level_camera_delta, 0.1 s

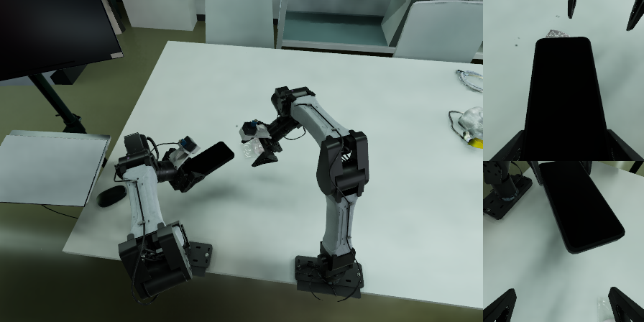R 24 682 496, -71 67 -23, -34 -4 94, 94. L -151 686 436, 61 63 48, 60 3 -80, 78. Camera 858, -1 83 56, 100 1 0

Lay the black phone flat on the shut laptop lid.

R518532524502501486501 L470484501496474499459
